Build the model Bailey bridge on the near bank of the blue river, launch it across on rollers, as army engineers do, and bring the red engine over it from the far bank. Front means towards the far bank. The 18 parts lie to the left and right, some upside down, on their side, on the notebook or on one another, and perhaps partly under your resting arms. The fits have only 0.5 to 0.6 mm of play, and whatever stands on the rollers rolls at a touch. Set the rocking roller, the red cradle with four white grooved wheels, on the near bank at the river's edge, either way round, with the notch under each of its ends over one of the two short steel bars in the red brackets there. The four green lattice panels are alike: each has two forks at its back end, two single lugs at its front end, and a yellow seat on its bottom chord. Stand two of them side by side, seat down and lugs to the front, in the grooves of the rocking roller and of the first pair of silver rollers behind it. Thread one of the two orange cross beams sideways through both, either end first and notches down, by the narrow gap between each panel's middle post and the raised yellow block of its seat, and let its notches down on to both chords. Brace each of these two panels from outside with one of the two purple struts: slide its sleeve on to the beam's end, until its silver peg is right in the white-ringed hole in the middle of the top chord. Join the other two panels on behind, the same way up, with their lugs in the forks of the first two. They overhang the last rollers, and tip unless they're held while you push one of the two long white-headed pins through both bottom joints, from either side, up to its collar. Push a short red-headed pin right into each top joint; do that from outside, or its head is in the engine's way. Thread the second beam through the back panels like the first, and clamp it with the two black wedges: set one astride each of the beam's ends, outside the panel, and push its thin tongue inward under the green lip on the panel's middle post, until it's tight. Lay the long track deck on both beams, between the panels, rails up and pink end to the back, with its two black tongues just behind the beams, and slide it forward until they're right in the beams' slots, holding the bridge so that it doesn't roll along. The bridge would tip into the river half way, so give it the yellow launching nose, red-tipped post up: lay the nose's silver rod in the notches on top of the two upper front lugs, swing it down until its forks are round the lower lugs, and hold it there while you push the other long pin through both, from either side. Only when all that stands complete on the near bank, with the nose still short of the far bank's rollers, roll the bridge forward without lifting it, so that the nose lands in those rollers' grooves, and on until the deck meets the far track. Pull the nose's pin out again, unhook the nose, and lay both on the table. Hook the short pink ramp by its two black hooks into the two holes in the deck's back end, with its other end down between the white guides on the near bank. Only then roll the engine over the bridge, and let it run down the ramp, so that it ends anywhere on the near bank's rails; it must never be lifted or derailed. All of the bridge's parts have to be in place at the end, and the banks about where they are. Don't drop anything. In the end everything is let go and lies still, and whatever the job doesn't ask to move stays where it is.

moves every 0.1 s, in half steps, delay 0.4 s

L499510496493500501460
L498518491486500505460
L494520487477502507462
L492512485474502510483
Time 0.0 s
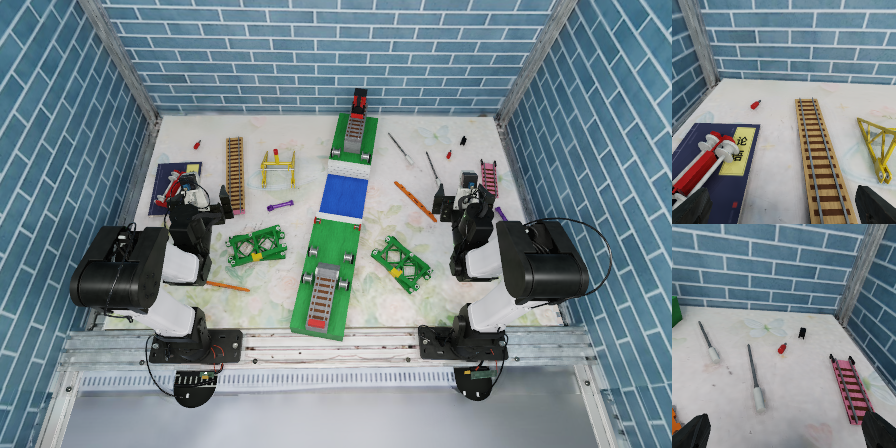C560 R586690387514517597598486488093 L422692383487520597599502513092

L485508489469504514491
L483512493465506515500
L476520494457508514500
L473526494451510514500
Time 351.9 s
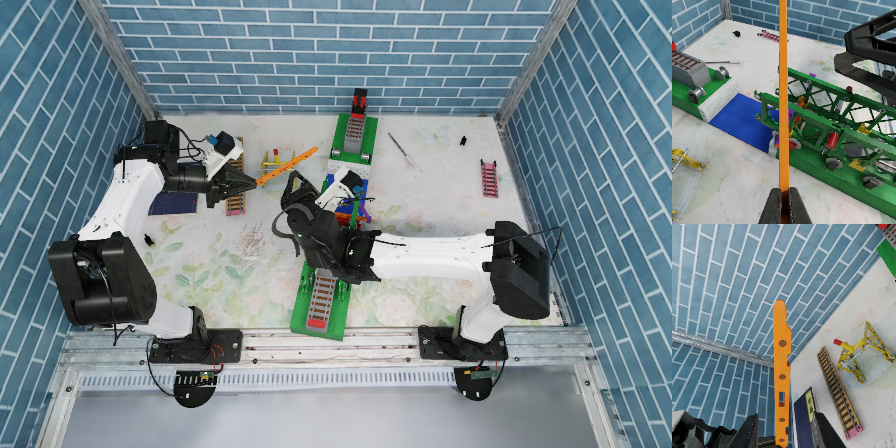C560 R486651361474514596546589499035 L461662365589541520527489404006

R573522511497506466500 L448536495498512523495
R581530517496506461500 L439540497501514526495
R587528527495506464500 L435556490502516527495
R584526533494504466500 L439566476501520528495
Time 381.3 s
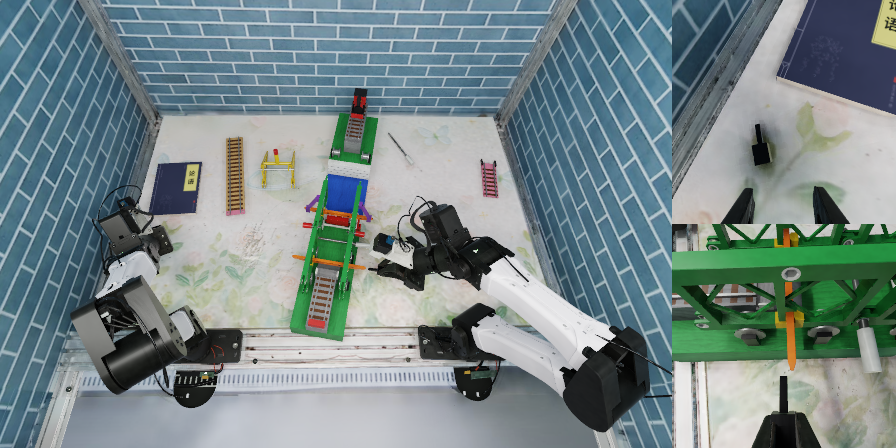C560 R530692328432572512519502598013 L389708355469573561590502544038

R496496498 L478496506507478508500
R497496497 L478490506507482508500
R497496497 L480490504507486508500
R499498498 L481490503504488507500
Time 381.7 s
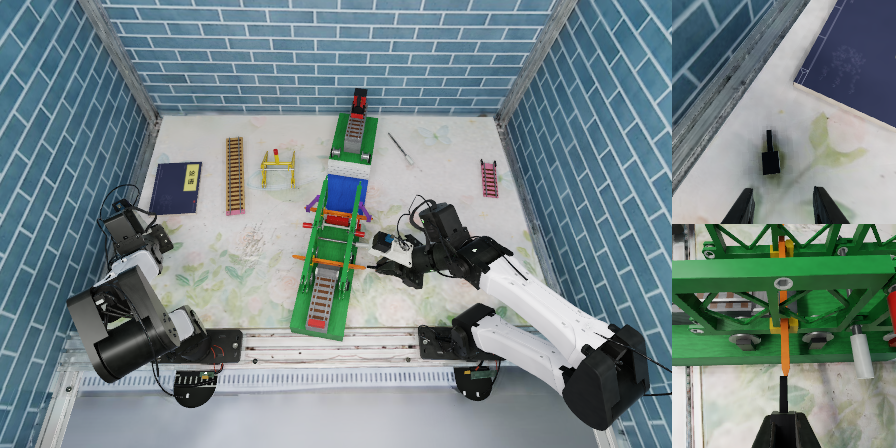C560 R529692329431571513519500598013 L387710356463572559585500553038

L483490502504490507500
L483490502504490507500
L487490503502492506500
L491494502501494504500
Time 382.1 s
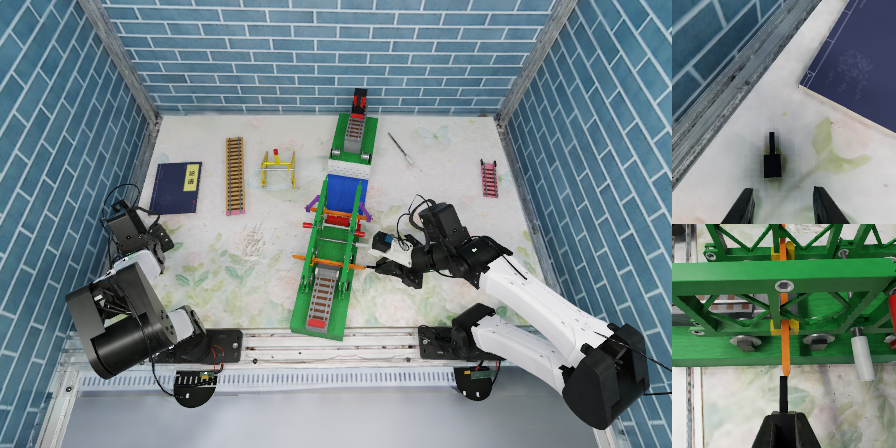C560 R529692329430571513518501598013 L387710356461571559583499556038

L496498501
L496496501
hold
hold
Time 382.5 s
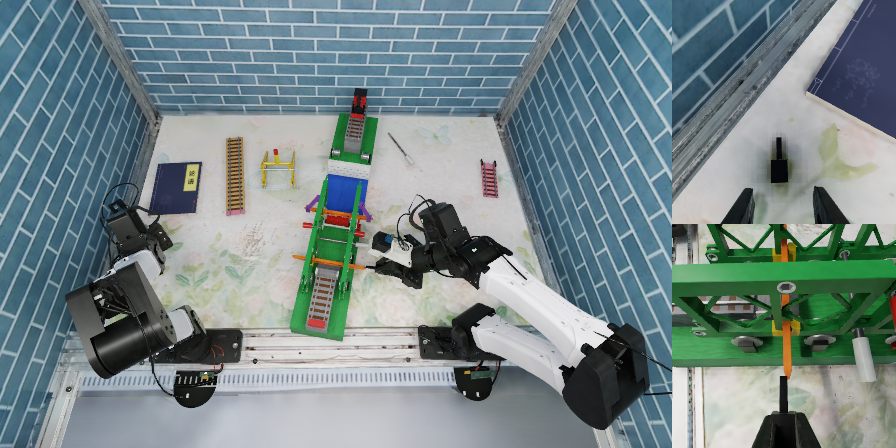C560 R529692329430571512518501598013 L385709356457569558580500559038

hold
L495500507503502500500
L492502512505502503500
L489514515
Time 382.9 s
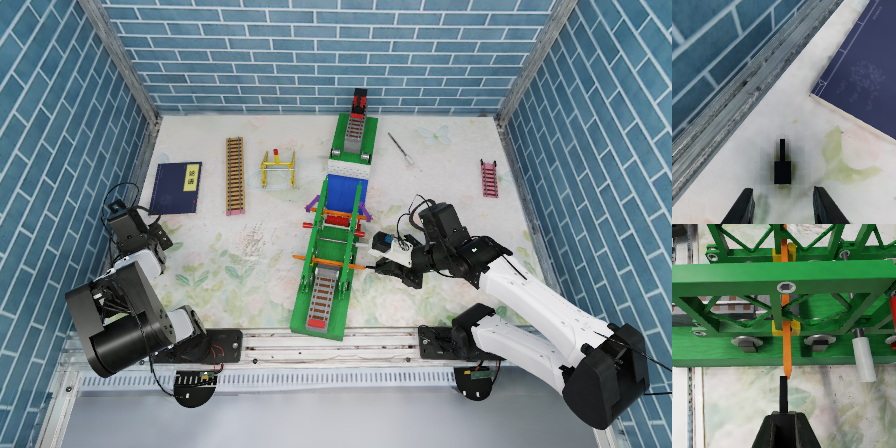C560 R529692329430571512518501598013 L385709356456569557580501561038

L491524514
L492530509
L492528507501502502500
L494514508
L495512507
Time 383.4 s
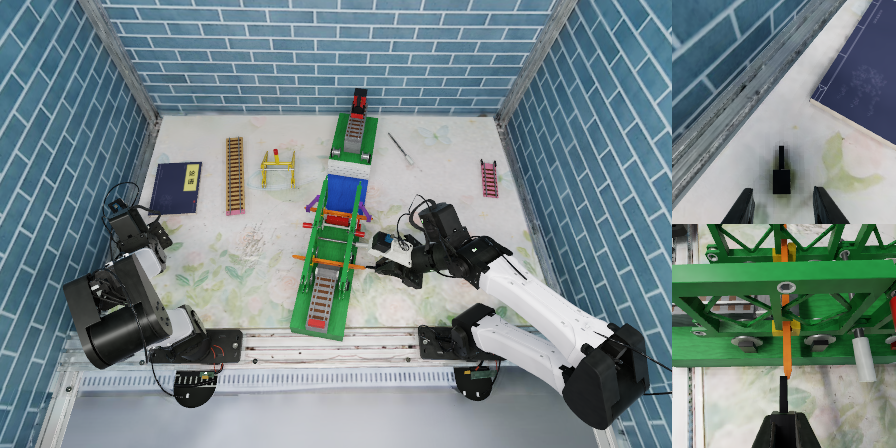C560 R529692329430571512518501598013 L384711358455568558580501561038

L495512504
L498516501
L499516498499502498500
L499514498
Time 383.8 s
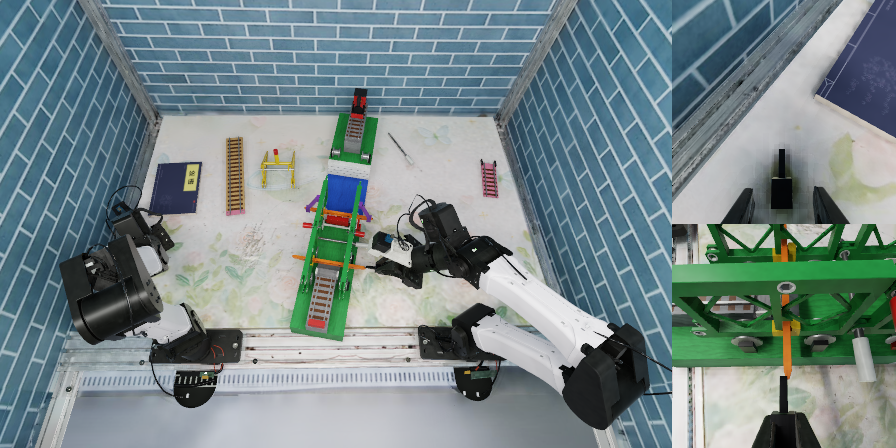C560 R529692329430571512518501598013 L383715359455568558579501561038

L499514498
L500514500
L500512500
L500512497
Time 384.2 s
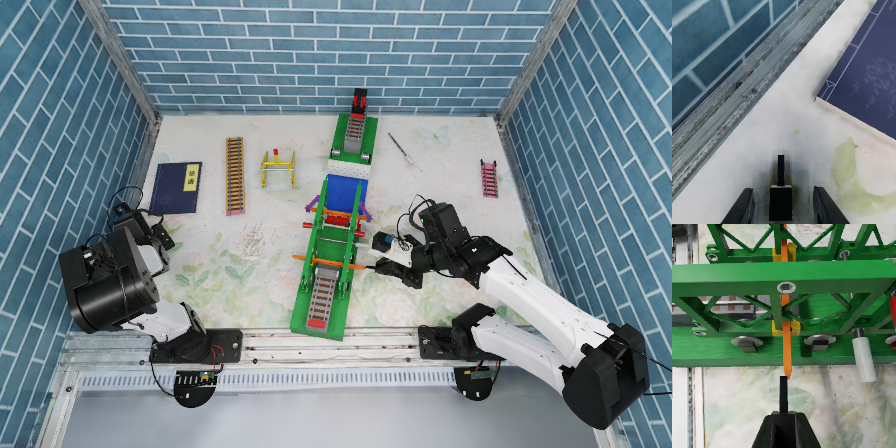C560 R529692329430571512518501598013 L382717360455568558579501561038

L502510496
L503508495
L503508495
L503508495
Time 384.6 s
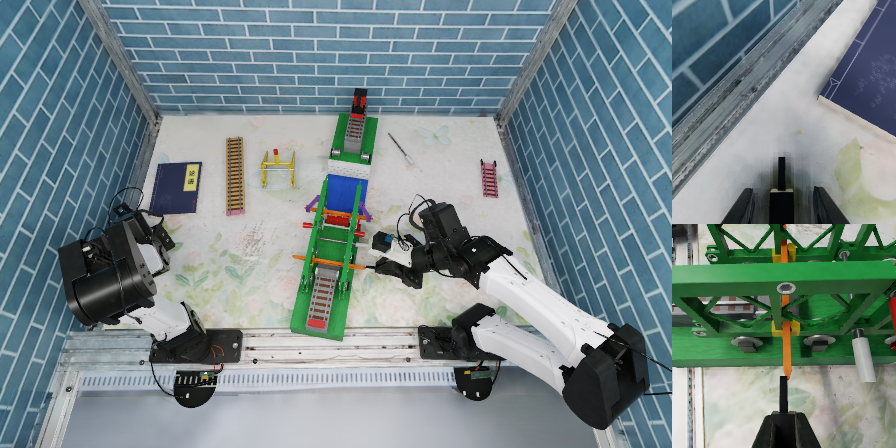C560 R529692329430570512518501598013 L382718360455568558579501561038

L505508493
L505508493
L505508493
L503504497
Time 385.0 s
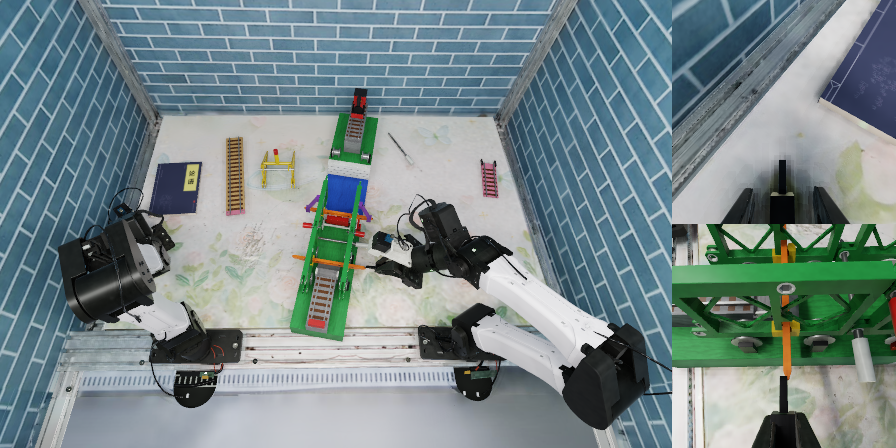C560 R529692329430570512518501598013 L381718360454567558579500561038

L503504500
hold
hold
hold
